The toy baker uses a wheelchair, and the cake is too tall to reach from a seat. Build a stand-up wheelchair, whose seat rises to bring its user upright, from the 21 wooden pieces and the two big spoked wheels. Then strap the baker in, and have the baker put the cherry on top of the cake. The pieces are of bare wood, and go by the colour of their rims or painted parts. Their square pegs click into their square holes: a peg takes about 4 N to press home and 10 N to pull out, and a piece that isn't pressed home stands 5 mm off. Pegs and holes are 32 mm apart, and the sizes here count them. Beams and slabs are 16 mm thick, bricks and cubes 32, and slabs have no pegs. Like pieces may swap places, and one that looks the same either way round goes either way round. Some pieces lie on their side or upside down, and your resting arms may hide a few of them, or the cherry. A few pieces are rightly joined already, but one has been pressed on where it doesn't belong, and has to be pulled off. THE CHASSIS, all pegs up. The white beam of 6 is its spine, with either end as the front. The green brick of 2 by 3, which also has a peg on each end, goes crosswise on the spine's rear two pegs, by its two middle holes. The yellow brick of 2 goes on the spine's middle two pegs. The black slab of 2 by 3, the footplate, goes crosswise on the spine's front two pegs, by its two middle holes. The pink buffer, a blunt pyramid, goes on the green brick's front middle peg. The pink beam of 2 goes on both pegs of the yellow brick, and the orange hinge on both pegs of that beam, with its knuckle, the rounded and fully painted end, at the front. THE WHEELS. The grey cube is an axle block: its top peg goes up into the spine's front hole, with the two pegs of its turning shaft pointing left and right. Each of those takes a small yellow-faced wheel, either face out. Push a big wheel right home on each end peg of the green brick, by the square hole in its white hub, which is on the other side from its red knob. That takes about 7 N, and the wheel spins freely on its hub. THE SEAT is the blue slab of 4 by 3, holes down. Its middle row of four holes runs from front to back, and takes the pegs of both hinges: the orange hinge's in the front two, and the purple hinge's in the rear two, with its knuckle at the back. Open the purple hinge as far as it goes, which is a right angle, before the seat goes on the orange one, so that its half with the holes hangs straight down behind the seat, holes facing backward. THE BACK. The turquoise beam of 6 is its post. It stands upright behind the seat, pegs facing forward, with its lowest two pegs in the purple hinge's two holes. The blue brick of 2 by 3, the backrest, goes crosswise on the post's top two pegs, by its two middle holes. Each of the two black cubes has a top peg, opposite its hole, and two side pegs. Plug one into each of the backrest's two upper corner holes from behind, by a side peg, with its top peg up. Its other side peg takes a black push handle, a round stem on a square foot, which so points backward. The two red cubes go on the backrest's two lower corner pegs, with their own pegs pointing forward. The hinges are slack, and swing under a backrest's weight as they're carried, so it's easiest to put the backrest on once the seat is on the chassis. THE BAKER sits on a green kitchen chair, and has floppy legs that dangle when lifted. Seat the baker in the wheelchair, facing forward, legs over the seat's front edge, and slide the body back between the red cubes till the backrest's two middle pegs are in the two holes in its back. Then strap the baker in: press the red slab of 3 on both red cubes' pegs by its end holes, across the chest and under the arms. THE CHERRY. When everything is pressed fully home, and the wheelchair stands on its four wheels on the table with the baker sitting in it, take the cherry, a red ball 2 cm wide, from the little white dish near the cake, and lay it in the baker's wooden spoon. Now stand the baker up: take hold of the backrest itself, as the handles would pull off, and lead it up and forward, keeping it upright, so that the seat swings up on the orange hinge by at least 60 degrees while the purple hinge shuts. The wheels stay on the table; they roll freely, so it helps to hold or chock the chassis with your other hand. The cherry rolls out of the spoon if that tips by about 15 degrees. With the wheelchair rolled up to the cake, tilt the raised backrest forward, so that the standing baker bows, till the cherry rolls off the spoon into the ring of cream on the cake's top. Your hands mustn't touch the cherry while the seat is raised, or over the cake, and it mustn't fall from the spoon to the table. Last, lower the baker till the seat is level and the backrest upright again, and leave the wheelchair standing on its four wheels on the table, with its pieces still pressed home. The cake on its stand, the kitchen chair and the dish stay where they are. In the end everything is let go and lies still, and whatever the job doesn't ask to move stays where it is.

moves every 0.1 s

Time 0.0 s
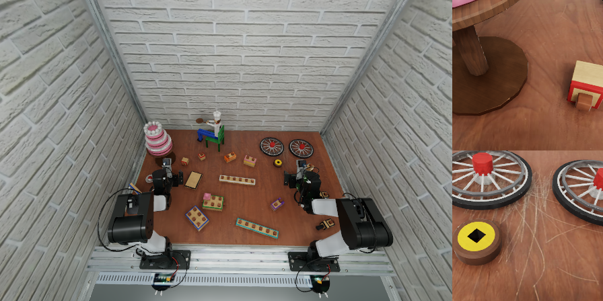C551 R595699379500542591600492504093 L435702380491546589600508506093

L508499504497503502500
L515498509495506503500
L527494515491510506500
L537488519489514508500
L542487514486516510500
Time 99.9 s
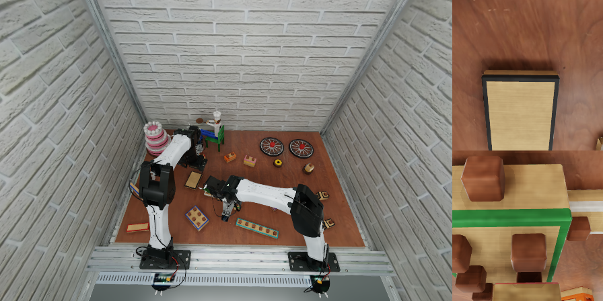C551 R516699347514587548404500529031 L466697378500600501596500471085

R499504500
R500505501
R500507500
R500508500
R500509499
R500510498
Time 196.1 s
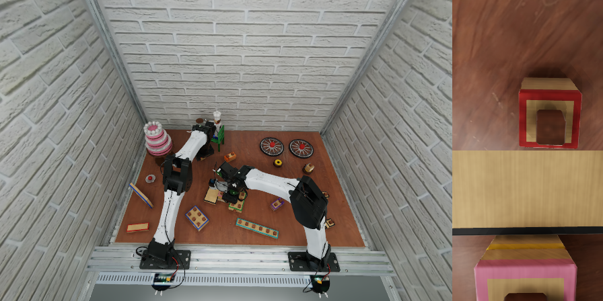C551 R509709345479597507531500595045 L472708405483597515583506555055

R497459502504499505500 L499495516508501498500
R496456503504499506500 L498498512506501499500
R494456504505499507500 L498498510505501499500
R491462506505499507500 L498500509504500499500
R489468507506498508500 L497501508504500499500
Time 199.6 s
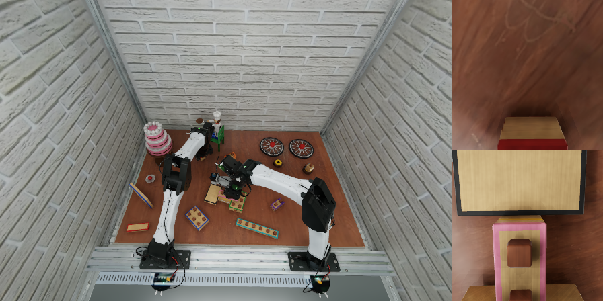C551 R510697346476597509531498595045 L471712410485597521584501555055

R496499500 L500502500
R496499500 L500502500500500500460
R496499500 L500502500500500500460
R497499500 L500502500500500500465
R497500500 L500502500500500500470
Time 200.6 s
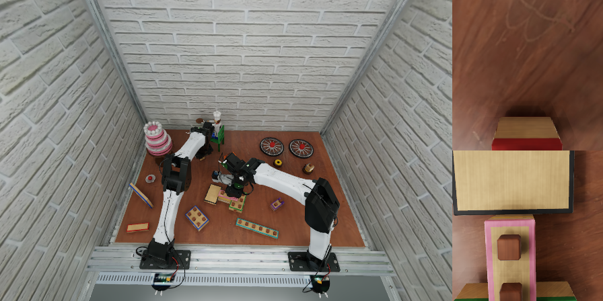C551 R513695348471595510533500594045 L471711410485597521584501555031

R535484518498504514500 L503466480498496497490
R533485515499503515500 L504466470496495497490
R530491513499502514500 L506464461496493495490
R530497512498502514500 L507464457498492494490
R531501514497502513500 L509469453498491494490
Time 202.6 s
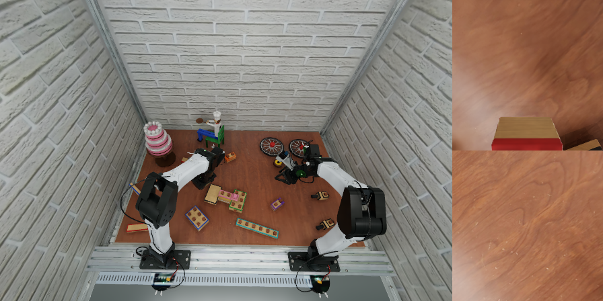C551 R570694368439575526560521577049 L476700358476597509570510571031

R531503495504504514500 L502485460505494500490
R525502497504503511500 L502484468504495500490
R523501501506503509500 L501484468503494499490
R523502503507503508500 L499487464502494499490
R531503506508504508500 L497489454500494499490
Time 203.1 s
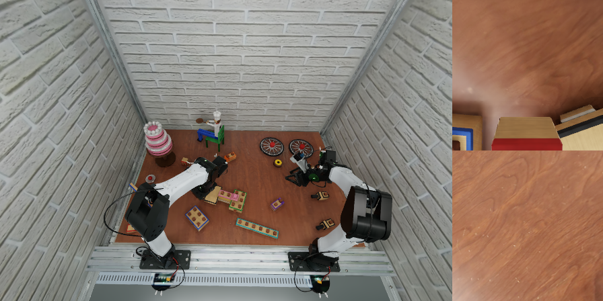C551 R586694369436566538566522572049 L477697344477597511566507574031

R525504505506504507500 L498489462500495499490
R523507507506503506500 L500488463500496499490
R524512508505502505500 L501490460500497499490
R531514511506503504500 L502490451500499499490
R525513508504503504500 L500489461
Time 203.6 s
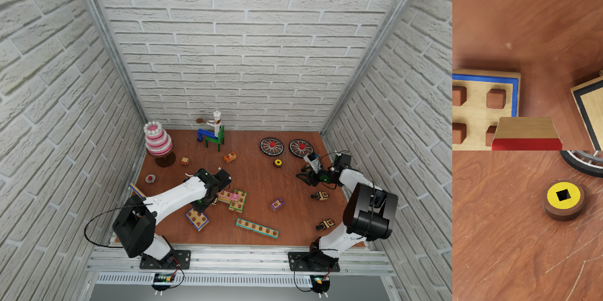C551 R600695373439561551572516567049 L479695330478597513567505574031

R526509509506503503500 L498490462501499498490
R528507510508503502500 L496492461501500498490
R535508511509504502500 L496493454502503499490
R529508509507503502500 L496492465
R528507508507503501500 L494501475
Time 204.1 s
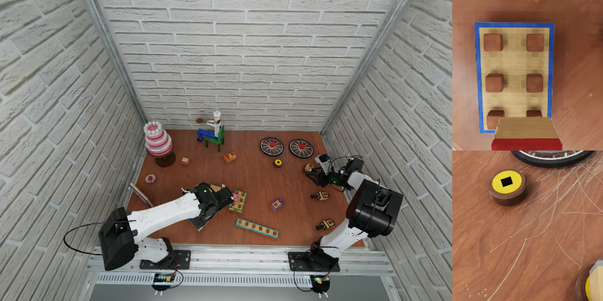C551 R613697375445558560578510562049 L481693318482597518571500571031

R526506507507502501500 L492509484500497501490
R527507506507502501500 L492512485
R527508505506503501500 L497509489501500498490
R517507504505501502500 L500503493502500497490
R511506503504500502500 L500499496502500497490
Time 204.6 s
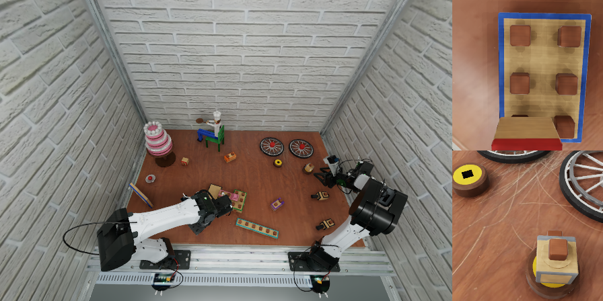C551 R624697376451554568582502558049 L478699313480597516570502572031

R509507503503499503500 L501497497
R510507502503500503500 L500497497
R509508501502500503500 L499496496
R507508501502500503500 L498496496
R506508501502499503500 L498496496
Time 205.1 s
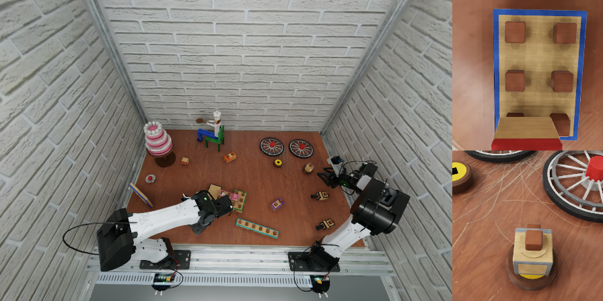C551 R629697377453553571583498556049 L479699314481597517570501572031

R506509501501500504500 L497496496
R506508500501500504500 L497496496
R503507501501499504500 L498496496
R500507501501498504500 L498496496
R498507501500498504500 L498496496
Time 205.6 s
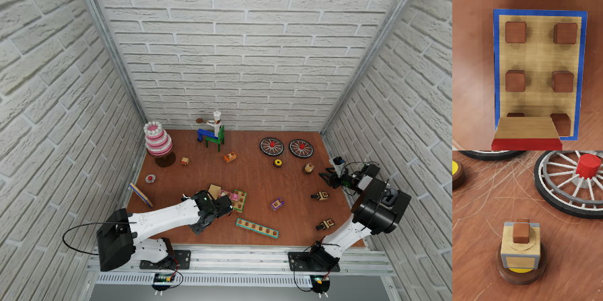C551 R631698377454552572583497555049 L479699314481597517570501572031

R498508501500498504500 L498496496
R498508500500499504500 L498496496
R498508500500499504500 L497497497
R497508500499499505500 L496498497
R497508499499499505500 L496499498
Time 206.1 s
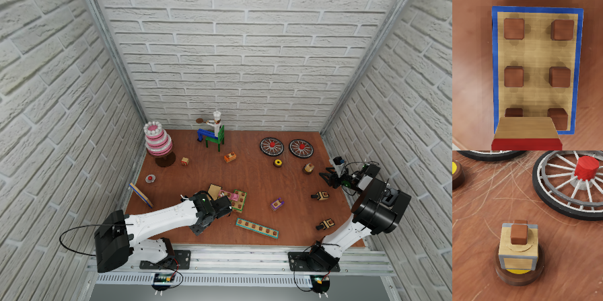C551 R631697377455552573583495555049 L479698313483597518570498572031

R497508499499499505500 L496500498
R497508499499499505500 L496500498
R497508499499499505500 L496500498
R497508499499499505500 L496500498
R497508499499499505500 L496500498
R497508499499499505500 L497500498
R498505499499499503500 L498500498
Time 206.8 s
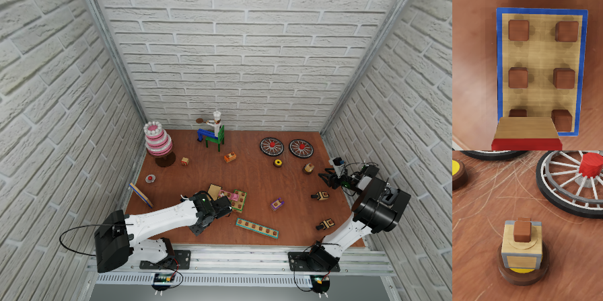C551 R631699377453551572583498556049 L478698313482597518570499572031

R498502500 L499500499
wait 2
L498502499
L496505499500502502490
L495507498501503502490
L497505500502503501490
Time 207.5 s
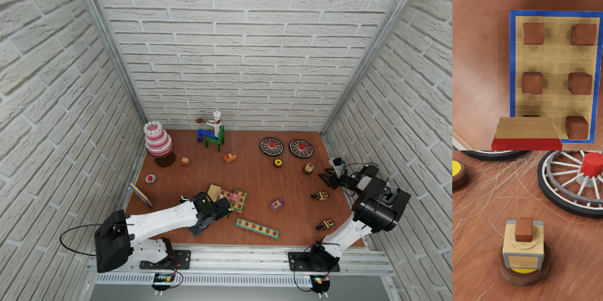C551 R631699377452550572583499556049 L476700311480596517570503571031

L501502502502502500490
L504499505503502499490
L504499505503501499490
L504499505502501499490
L504499505502501499490
L504499505502501499490
L504499505
L504499505
L504499505
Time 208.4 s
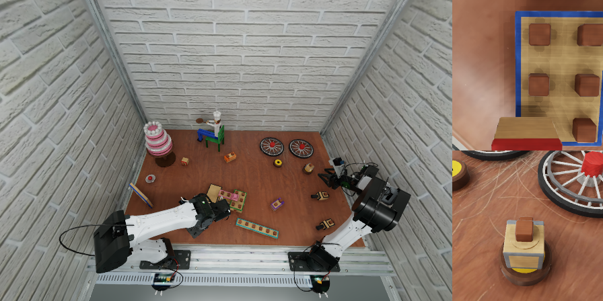C551 R631699377452551572583500556049 L476700311479596517571503571031

L504499505
L503499504
L503499503
L502499502
L502500502
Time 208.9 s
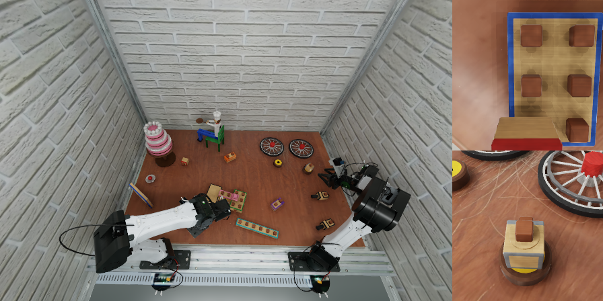C551 R631699377452551572583500556049 L476700312480596519571501570031

L502500501
L501500501
hold
L501501502
L502503502500500499490
L502503502
L501503501
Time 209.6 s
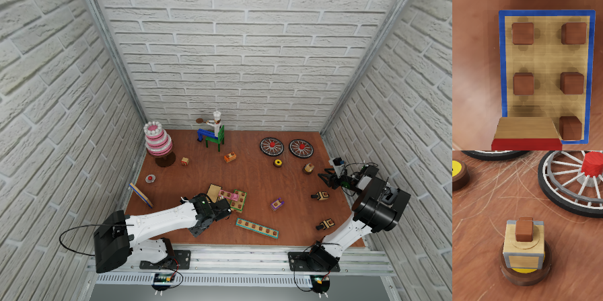C551 R631699377452551572583500556049 L478700312482596519572500570031

L499503500
L498503499
L498502499
L498502499
L498502499
L498502499
L498502499
L498502499
L498502499
L498502499
L499501499
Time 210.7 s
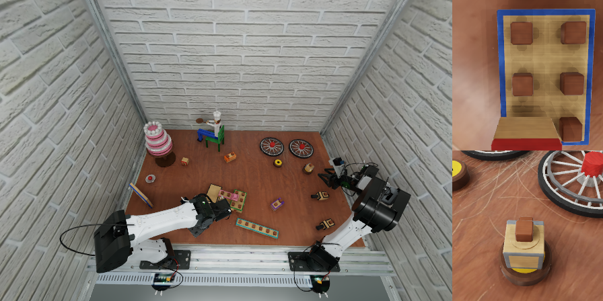C551 R631699377452551572583500556049 L477701312481596519572500569031

hold
hold
hold
L499501499
L499503499
L499502499
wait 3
L501501500
L500502500
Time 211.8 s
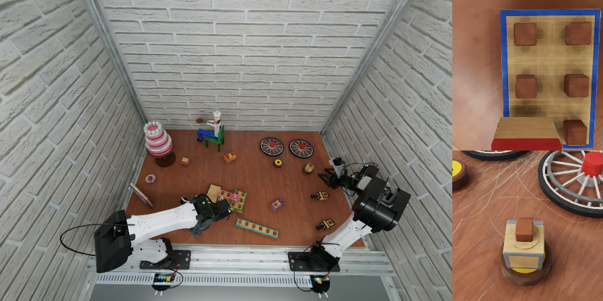C551 R631699377452551572583500556049 L477701312481596519572500569031

L500503499
L500504498
L500504498
L500505496
L500505496
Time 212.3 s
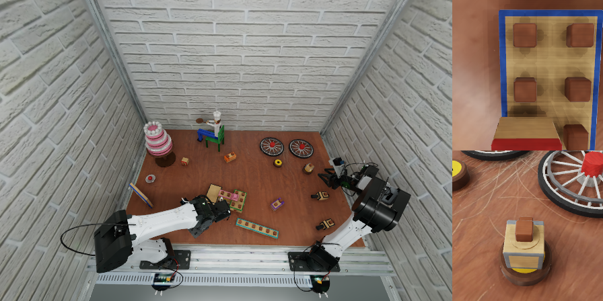C551 R631699377452551572583500556049 L477703312481596520572500570031

L500505496
L500503496
L500503496
L500502496
L500502496
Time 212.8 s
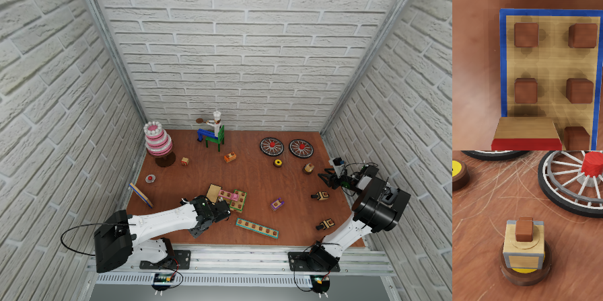C551 R631699377452551572583500556049 L477703312481596520571500570031

L500502496
L500502496
L500502496
L500502497
L500502497
L500502497
L500501497
L500501497
L500501497
L500501497
L500501497
L500501497
L500501497
L500501498
L500501498
L500501498
L500501498
L500501498
L500501498
L500501498
L500501498
L500504499
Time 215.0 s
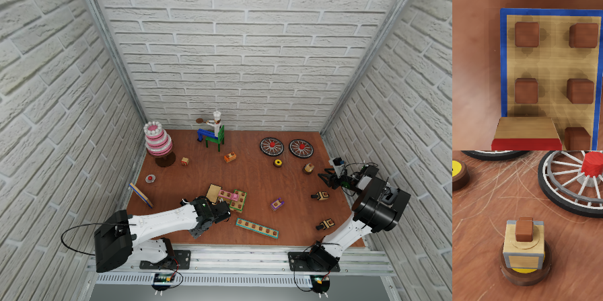C551 R631699377452551572583500556049 L477704312481596520571499570031

L500507499498501500490
L500507498
L500506497497501500490
L500506496496500500490
L500508495495500500490
L500509494495500500490
L499510493494500500490
L499511491493500500490
L499512490493500500490
L499512491493500500490
L499512491493500500490
L499512491493500500490
L500511491493500500490
L500511491493500499490
L500511491493500499490
L500511491493500500490
L500511491493500500490
L500511491493500499490
L500511491493500499490
L500511491493500499490
L500511491493500500490
L500509493494500500490
L500507495496500500490
L500505497497500500490
L500503499498500499490
L500502500
L500501501499500500490
L500502500499500500514
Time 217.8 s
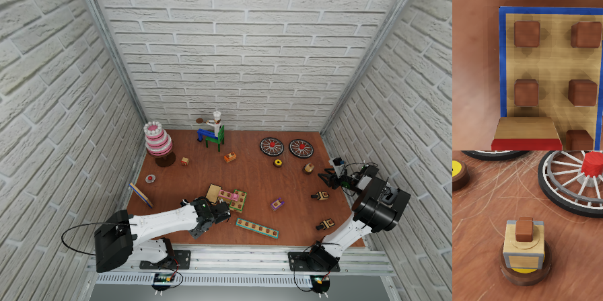C551 R631699377452551572583500556049 L477704312481596520572499570031

L500502500499500500508
L500502501499500500507
L501498505
L502496507
L501496508503500500500
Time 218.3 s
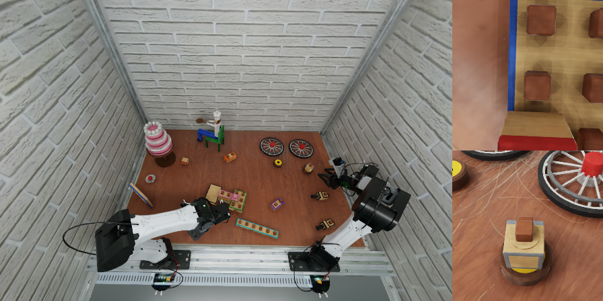C551 R631699377452551572583500556049 L477706310481597516571503570039

L501496508503500500500
L503484506504501500500
L506473504504501500500
L506459514505504499500
L504451525507507497500
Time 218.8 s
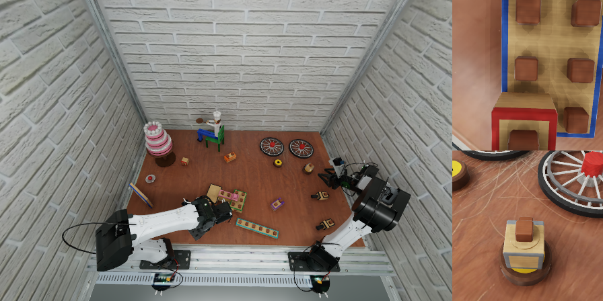C551 R631699377452551572583500556049 L479701310483597516573501568039

L494460538509511497500
L485472546511514498500
L482481549513517500500
L486486553515519501505
L488490556517519501505
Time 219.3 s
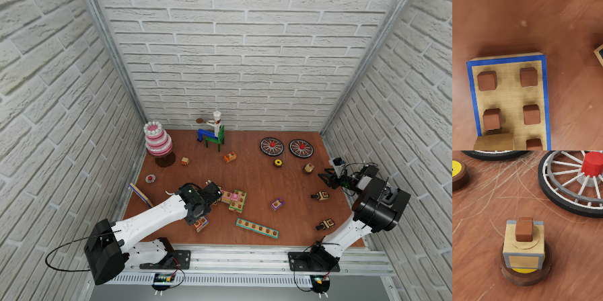C551 R631699377452550572583500556049 L475694323491597523581494558042

L488491559518519501500
L486489561520518502500
L484487562522518502500
L483485561523517503500
L485487562523519502500
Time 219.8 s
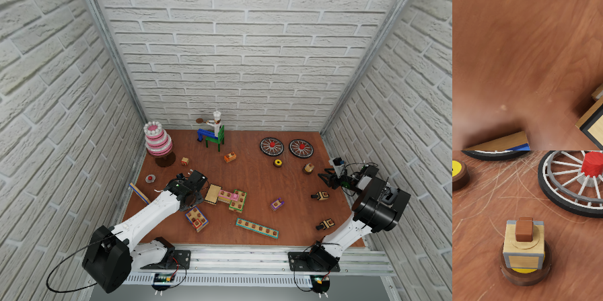C551 R631699377452550572583500556049 L467697337494594534589490544043

L488489563523520501500
L493489555521518501500
L492489554523519502505
L490489556524521502505
L484488558527521504500
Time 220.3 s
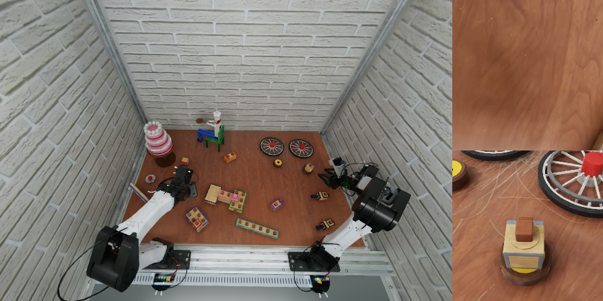C551 R631699377452550572583500556049 L461701352504588548596484521047

L481484559529521506500
L483482562530521506500
L483481565531520506500
L487479558528516505500
L486480556529516505500
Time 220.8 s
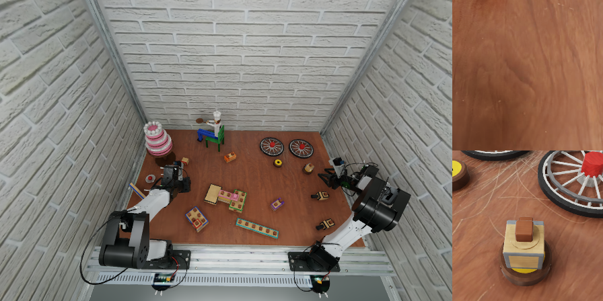C551 R631699377452550572583500556049 L455706366514578561599484498047

L484478555529515505500
L481479551528512506500
L481479545527511507506
L483476540527510507506
L482476537525508507500
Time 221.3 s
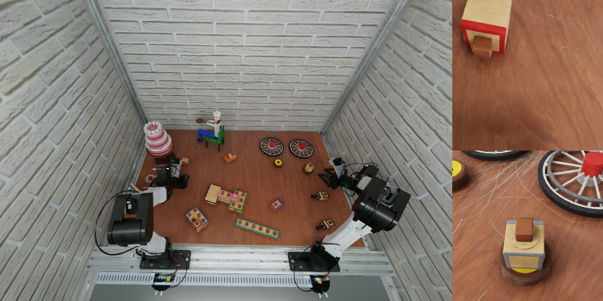C551 R631699377452550572583500556049 L451709376522568570598486483053

L482476533523507507500
L484475529520505506500
L485476526519504506500
L485477524518503506500
L484479523517503507500
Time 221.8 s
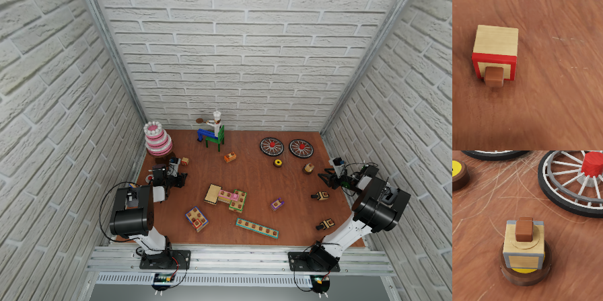C551 R631699377452550572583500556049 L448709381526560576596491474053

L482481521516502507500
L483481521516502507500
L485480519515501506500
L487479517513500505500
L488479516512499505500
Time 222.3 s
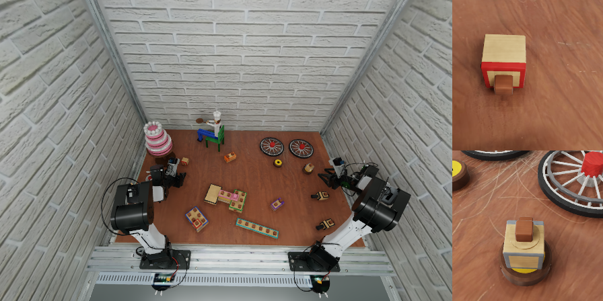C551 R631699377452550572583500556049 L446709382528557578595494470053

L488479516511498504500
L488480515511498504500
L488481515510498504500
L488481515510498504500
L488481514510498504500
L488481514510498504500
L488481514510498504500
L488482514510498504500
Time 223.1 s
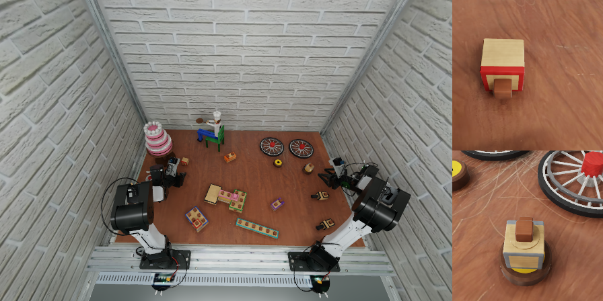C551 R631699377452550572583500556049 L446709382528556578595495469053

L488482515510498504500
L489483513509498504500
L491485512508498504500
L491485512507498503500
L491485512507498503500
L491486512507498503500
L491485512507498503500
L491486512507498503500
L491485512507498503500
L491485512507498503500
L491486512507498503500
L491485512507498503500
L491486512507498503500
L491486511507498503500
L495492524508498504500
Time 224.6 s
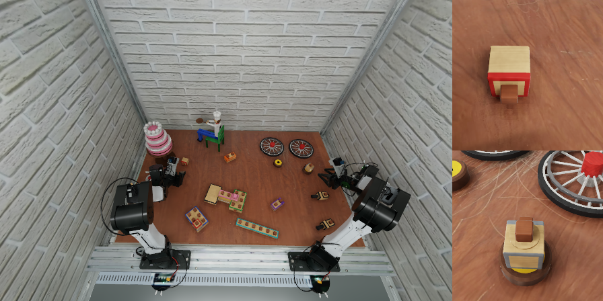C551 R631699377452550572583500556049 L446708383527554579595496470053

L498498535508498504500
L499500542508498504500
L498491540510498504500
L497484538511497504500
L495484535511496504500
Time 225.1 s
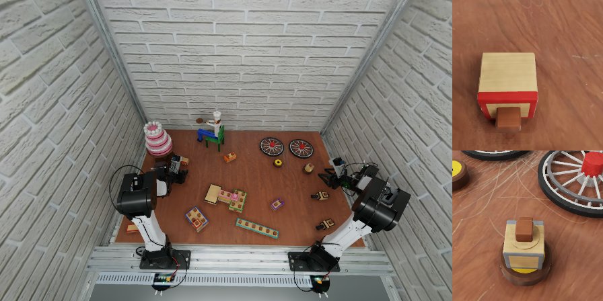C551 R631699377452550572583500556049 L447714391528555578595497468053

L496486532510496503500
L495486526509496503500
L495485525509496503500
L495486524508496503500
L495488525508497502500
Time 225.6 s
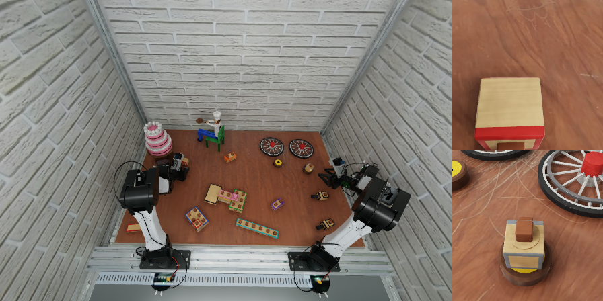C551 R631699377452550572583500556049 L448715395527554580595499469053

L495489524507497502500
L495490523507497502500
L496491521506497502500
L496491518506497502500
L496491515505496502500
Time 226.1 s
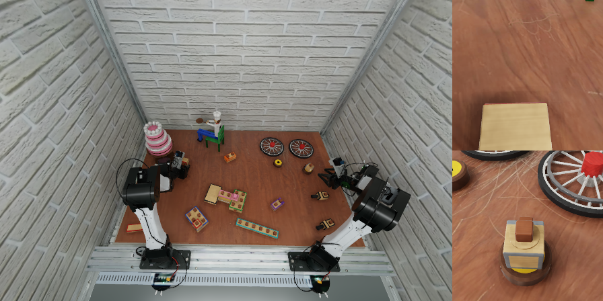C551 R631699377452550572583500556049 L449715399527552581595499468053

L495491513505496502500
L495491513505496502500
L495491513505497502500
L495491512505497502500
L495491512505497502500
L495491512505497502500
L494491512505497502500
L494491512505497502500
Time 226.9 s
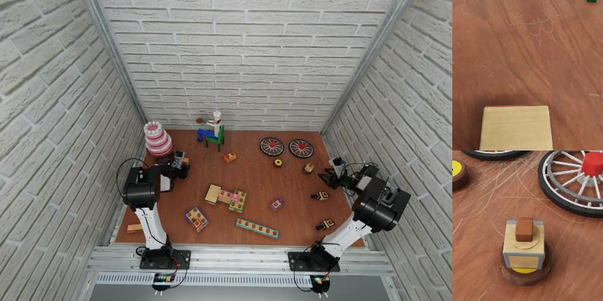C551 R631699377452550572583500556049 L448715399527552581595500469053

L495491511504497501500
L495491511504497501500
L495491511504497501500
L496491511504498501500
L496491510504498501500
L496491510504498501500
L496491510504498502500
L496491510504498501500
L496491510504498501500
L496491510504498501500
L496491510504498501500
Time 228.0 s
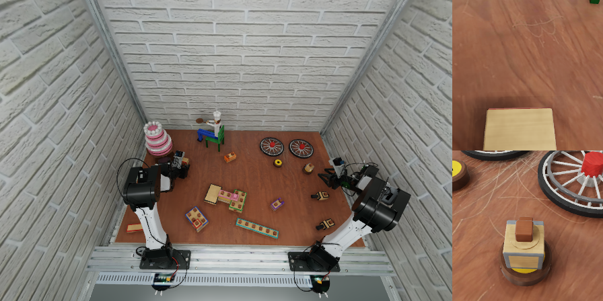C551 R631699377452550572583500556049 L448715400526552581595500470053

L496491510504498501500
L497491509504498501500
L497493506503499501500
L499495504
L499496503
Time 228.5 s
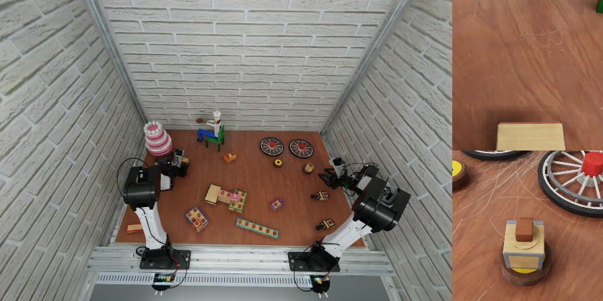C551 R631699377452550572583500556049 L447714401525551582596501471053

L499496503
L499496502502500501460
L499497502502500501460
L499497502502499501466
L499497502502500501470
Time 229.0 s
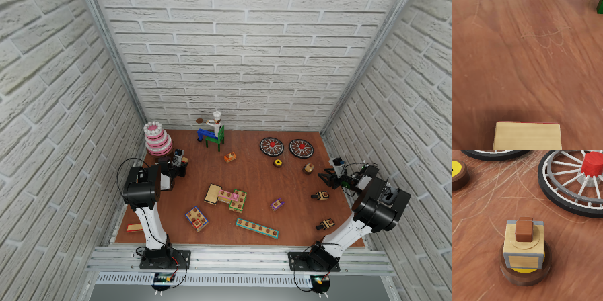C551 R631699377452550572583500556049 L447714401524551583596501471031

L500497502502500501470
L500497502502500501470
L500484501
L500471501501500500490
L503464491495497498490
L506457482490495496490
L509465470485492494490
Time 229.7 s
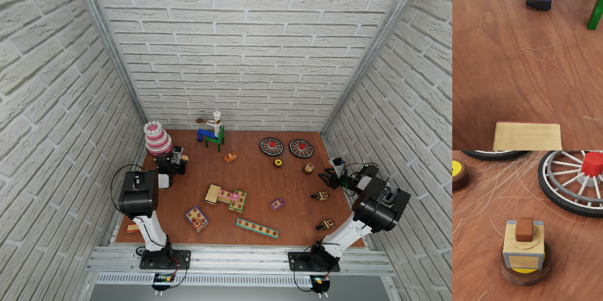C551 R631699377452550572583500556049 L448707400523553581596499473031

L510482460479491492490
L507498451475489492490
L506506445472488493490
L503507454478490495490
L503506454477490495490
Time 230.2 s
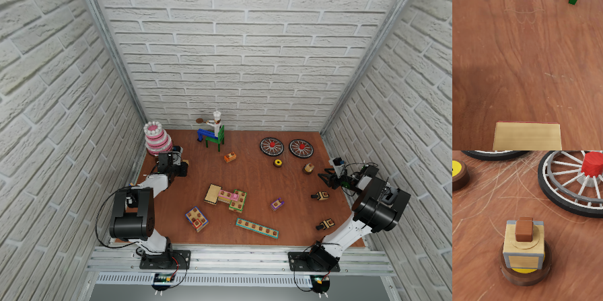C551 R631699377452550572583500556049 L452700386520569569598485486031

L503507452476489494490
L504503451474488493490
L505495454474488493490
L504490455475487494490
L504489452474487494490
